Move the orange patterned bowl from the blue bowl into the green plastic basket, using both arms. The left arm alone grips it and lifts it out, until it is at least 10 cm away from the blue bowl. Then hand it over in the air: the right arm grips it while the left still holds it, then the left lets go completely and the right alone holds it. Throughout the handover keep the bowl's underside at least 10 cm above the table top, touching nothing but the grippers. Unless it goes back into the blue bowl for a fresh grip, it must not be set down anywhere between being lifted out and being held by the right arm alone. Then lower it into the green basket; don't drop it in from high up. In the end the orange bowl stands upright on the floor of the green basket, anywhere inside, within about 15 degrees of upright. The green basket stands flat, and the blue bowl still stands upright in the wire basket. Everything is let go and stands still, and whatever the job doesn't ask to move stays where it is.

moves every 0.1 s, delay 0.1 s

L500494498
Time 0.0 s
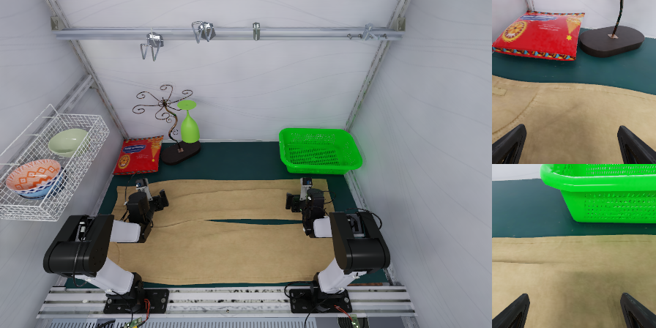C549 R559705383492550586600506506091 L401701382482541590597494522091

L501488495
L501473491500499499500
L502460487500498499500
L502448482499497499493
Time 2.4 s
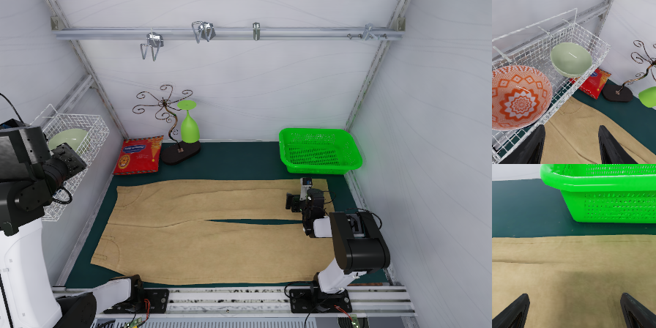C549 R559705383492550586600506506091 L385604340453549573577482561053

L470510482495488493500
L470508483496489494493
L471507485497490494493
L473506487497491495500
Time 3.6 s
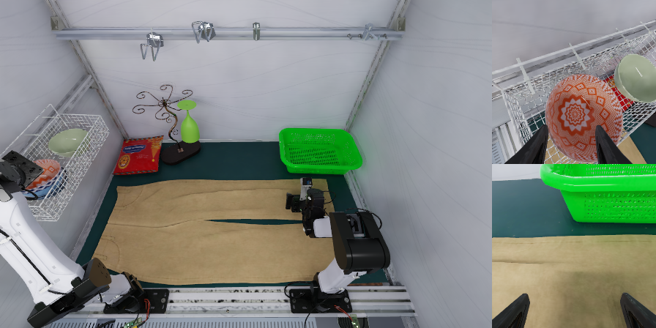C549 R559705383492550586600506506091 L360609330441563550549479585047

L494502494
L494502495499498499500
L494502496498498499495
L495502498498498499495
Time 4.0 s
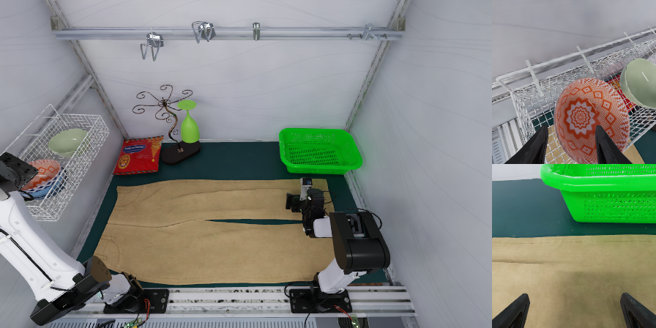C549 R559705383492550586600506506091 L359610329440563549546478586046

L497501498
L499500496
L499499495
L499498495
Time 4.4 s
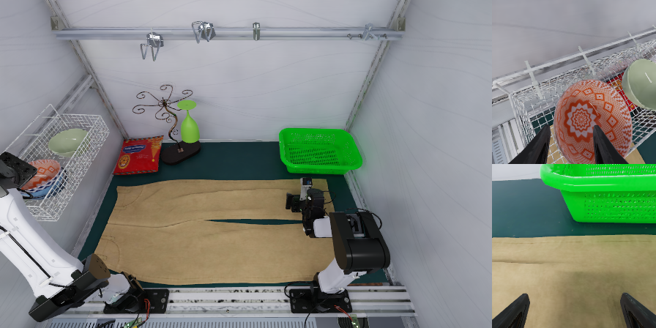C549 R559705383492550586600506506091 L358610329440564548546479586043

L500498496
L500499497
L500500497
L500500497
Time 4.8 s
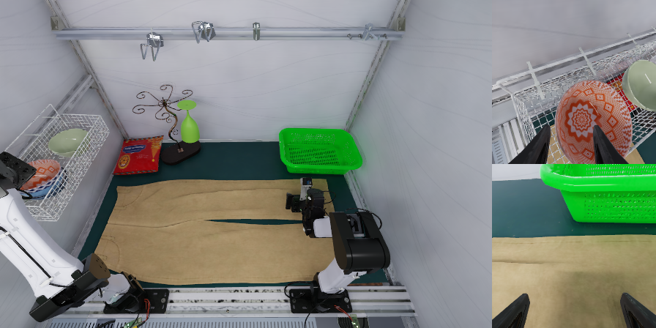C549 R559705383492550586600506506091 L358610329440564548546479586043

L500500497
L500500497
L500500497
L500500497
L500500497
L500500497
L500500497
L499500497
L499500498
L499500498
hold
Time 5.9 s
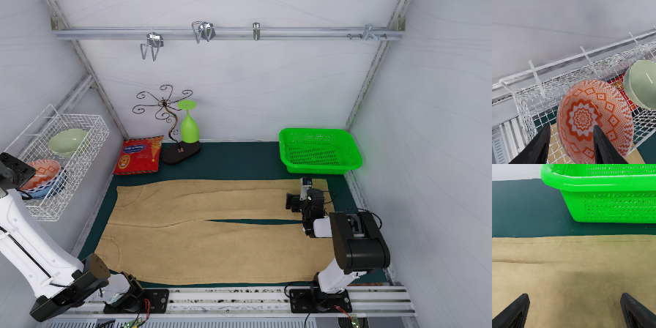C549 R559705383492550586600506506091 L358610328440564547545479587043

hold
L498501499498499501500
L496502499497498502500
L491507499493496502500
L487511499490495502500
L485520502489496499488
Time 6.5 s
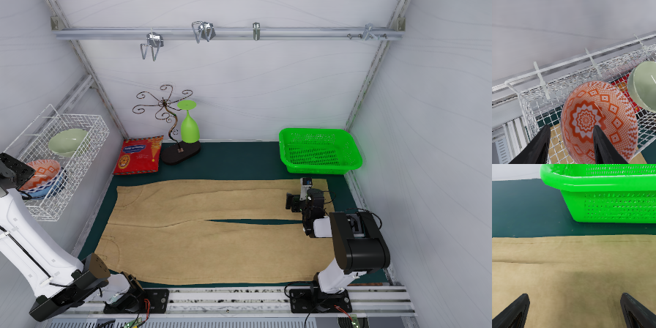C549 R559705383492550586600506506091 L356611328437565543543483589043

L486526502488496496488
L490525501491498495490
L492522501493499495500
L495517501495499496495
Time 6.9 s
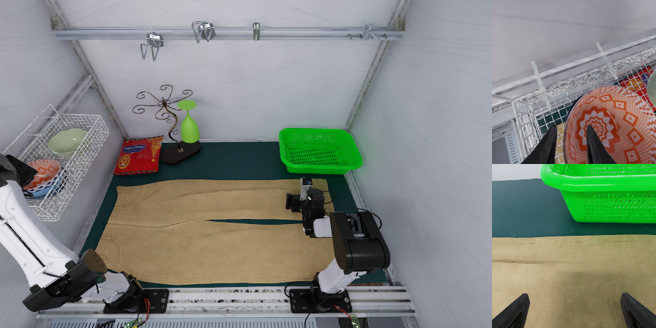C549 R559705383492550586600506506091 L353618329440572535540489591028

L496513501496500497500
L497511501497500497500
L497510500497500497500
L498508500498500498475
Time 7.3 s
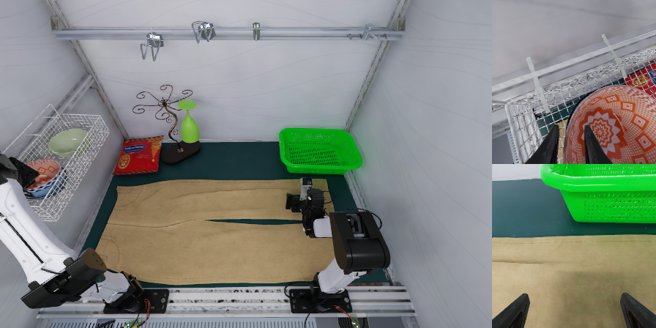C549 R559705383492550586600506506091 L352620329441573533540490591026

L499507501498500498475
L500506501499501498491
L501506502499501498492
L501506502499501498492
L501506502499501498492
L501499502500501500492
L502492502501501502492
L503477503504501507492
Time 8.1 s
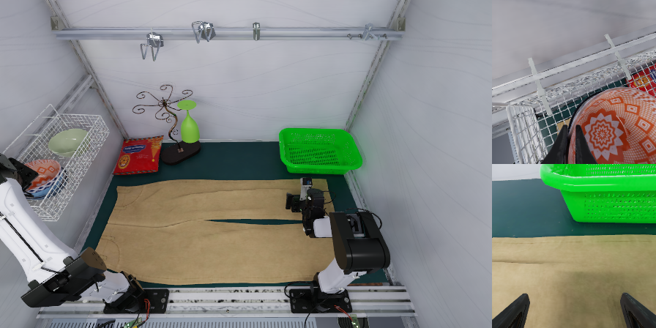C549 R559705383492550586600506506091 L351620329441574533539491591009

L504462503506500512492
L503462502507500512492
L508458503509499514492
L511458503509498515492
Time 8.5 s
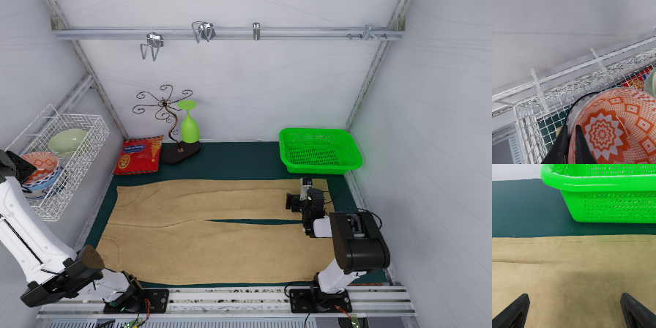C549 R559705383492550586600506506091 L353612330436567537542491590009

L514453505510498517492
R497497500 L521457509511500515492
R495493499 L525465511511502513492
R493490499499500500500 L529472514509503510492
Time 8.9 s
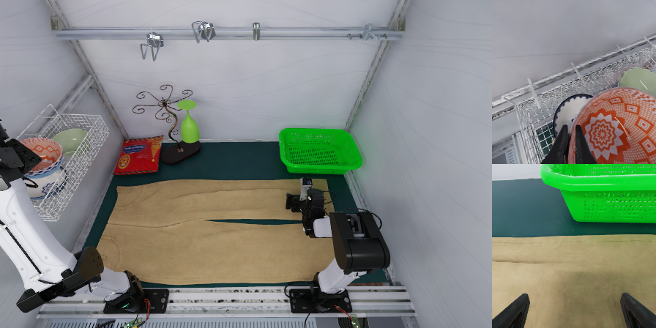C549 R559705383492551585600506506091 L362602335431556545550492586009

R487480499499499501494 L531478514509505508492
R483473500499498501494 L532480513510505506492
R481470499 L531485514509506504492
R479471496497499500495 L531488514508506503492
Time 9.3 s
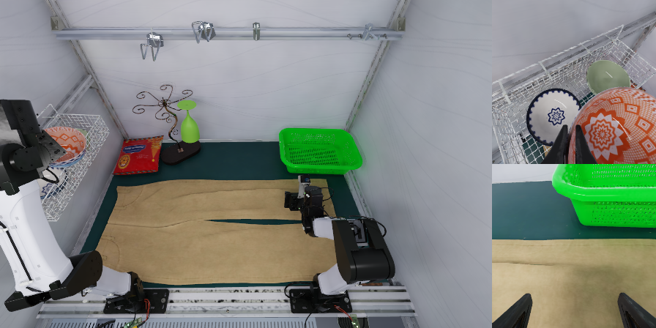C549 R554698383489551586599507509086 L375599342436552557563493578009

R478473493494499500495 L531489515508507503492
R478472493493500500500 L531490516508507502492
R479472493493500500495 L531493518507508501492
R479473491493500500495 L531494518508508500492
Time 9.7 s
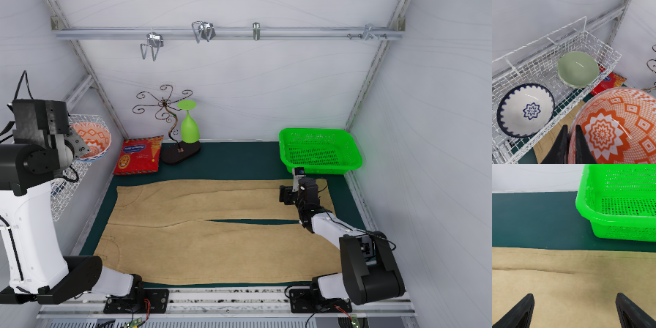C549 R547688383486552584599508512080 L386600348444551565573493568009

R480474490493500500500 L531497521507508500492
R479473490493500500495 L532501521507509498492
R479471491494500500495 L531501519508510497492
R479470491494500500500 L530503518508510496492
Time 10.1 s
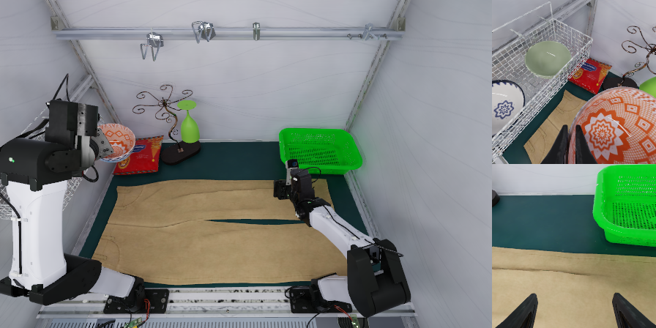C549 R538678382483556581599509515073 L399606355454555570583498556009

R480470490494500500495 L530505516507511494492
R480469490494501500495 L531508516506512492492
R480469490494501499500 L531511515505513491492
R480471490494500499494 L532514515504514491492
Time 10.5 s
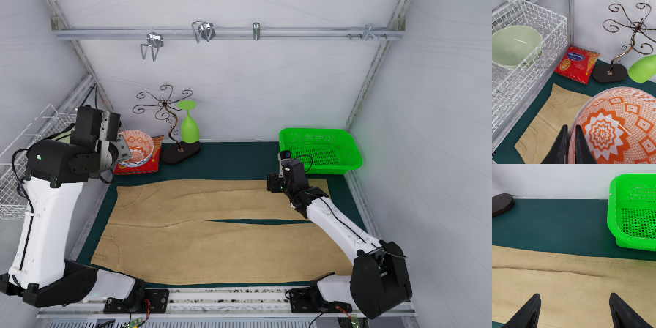C549 R530666380480559579598511517068 L408615359465561572589497546009

R481474491493500499494 L533514515504515491492
R481478491492500498500 L534514515504515491492
R480478491492500498495 L534513516504515490492
R479477491493500498495 L535513516503516490492
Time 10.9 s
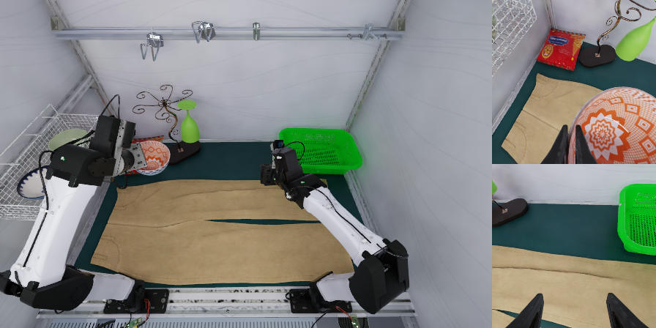C549 R522655379478561576597512519061 L417627362479568570594496533009

R480478491493500498500 L535513517503516490492
R479479491493500498495 L536513517503516491492
R477480491493500499495 L538514517503516491492
R476481491493500499500 L538514518503516491492
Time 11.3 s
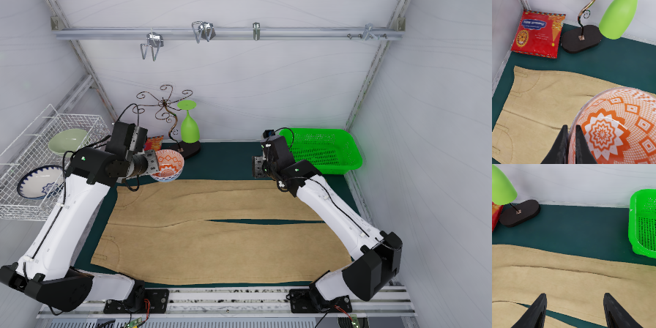C549 R514646378475564573597513521056 L424636365491574567597492521009

R474484492492500499494 L540513520503516491492
R473486493492501499494 L542512522503515492492
R472489493492501499500 L545512524502515493492
R469495494491500500500 L547510525503514494492
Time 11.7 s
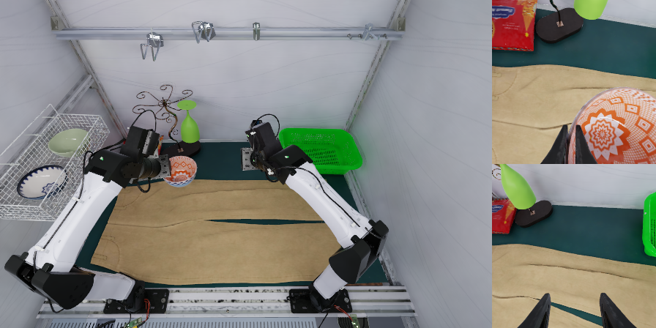C549 R504638378472566569596516523049 L434645368505578562599488508009

R469500495492500500500 L544507524504512494492
R471503496492501500500 L540503522505510495492
R482506495493501499500 L528496517506506495492
R485505495494501500493 L523493515506505495492
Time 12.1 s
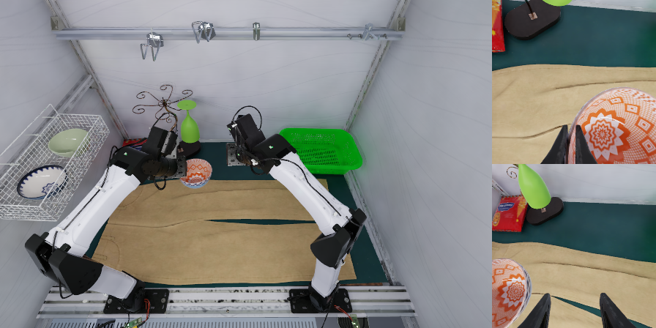C549 R491636378469570564595520524049 L446652373514580558599486496009

R488505496495501500493 L520490514506504496492
R484503496496500500500 L520490513506504496492
R483504497497500500500 L520489513506504496492
R487506496497500500500 L517485512507503495492
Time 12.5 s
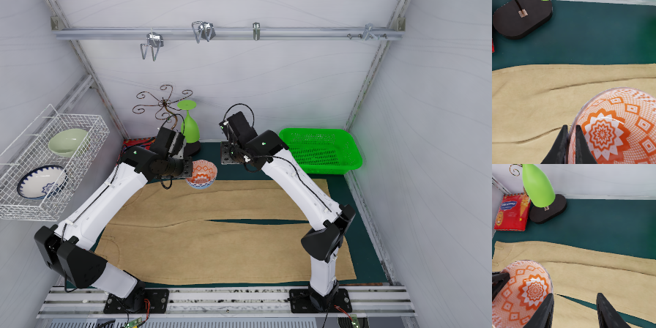C549 R488636378469571563595522522043 L449655375515581556599487494009

R490506496497500500500 L515482512508502495492
R491503497 L515481512508502495492
R489502498 L516482512508502495492
R490503498498499500500 L515483512508502495492
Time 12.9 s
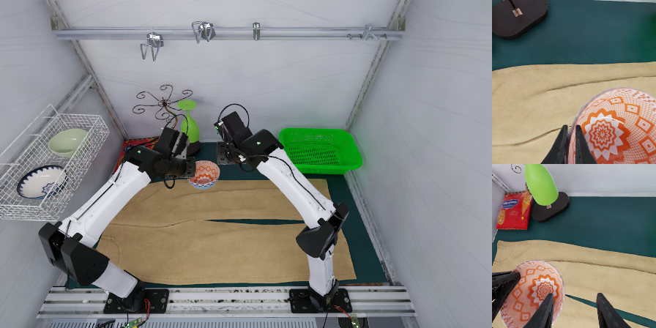C549 R485636378468572562595523522043 L452656376516581556599486492009

R491505497 L515483511507502495492
R492505497 L514483511507502495492
R493504497 L513483511507502495492
R494504497 L512483510507502496492
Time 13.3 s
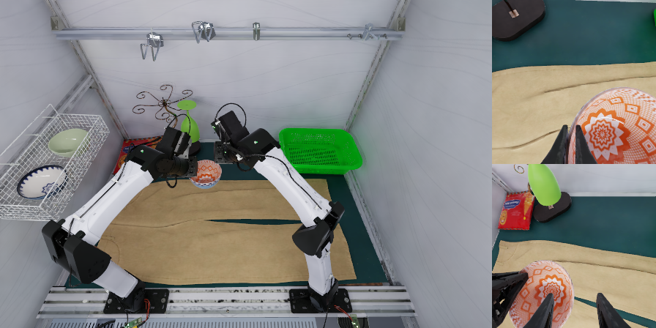C549 R484636378468572561595523522043 L453656376516581556599486491009

R496503497 L511482509507501496492
R496503497 L510482509508501495492
R496503497 L510482508507501495492
R496504497 L509482508507501495492
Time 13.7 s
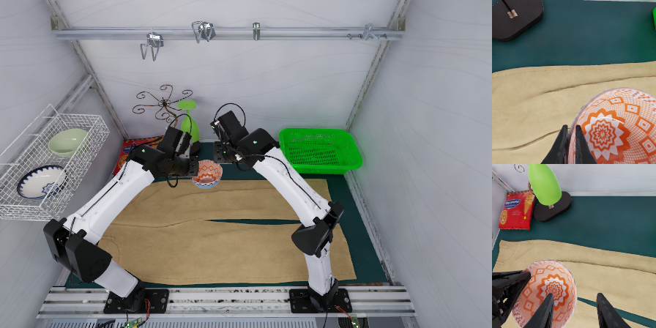C549 R483636378468573561595523522043 L453656377517581556599486491009

R496504497 L509483507507501496492
R496504497 L509483507507501496492
R496504497 L509483507507501496492
R496504497 L509483507507501495492
R496504498 L508483508507501495492
R497504499 L507484507506501496492
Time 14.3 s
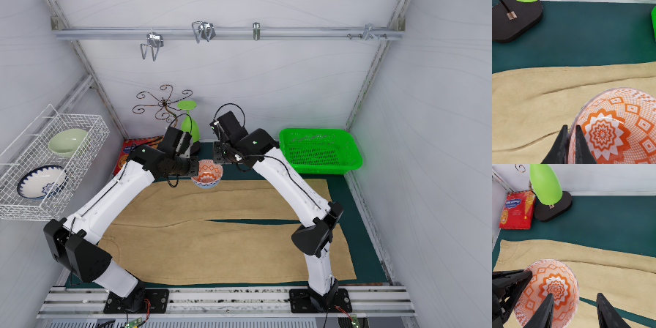C549 R483636378468573561595523522043 L454656377517581556598486490009

R497503499 L506485506506501496492
R498503499 L506485505505500497492
R498502498 L506485505505500497492
R498502498 L506485505505500496492
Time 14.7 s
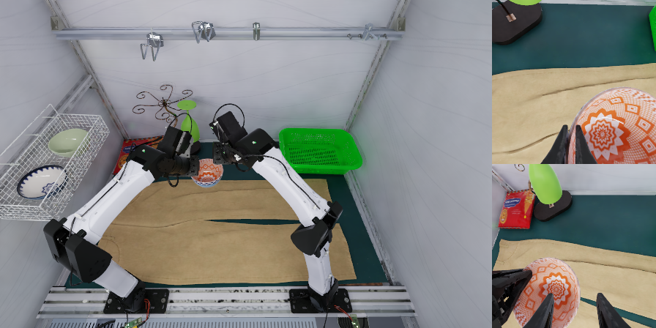C549 R483637378468573561595523522043 L454655378518580557598485490009

R498502498 L505487505505500497492
R498502498 L504488504504500497492
R498502498 L504488504504500497492
R498502499 L505489504504500497492
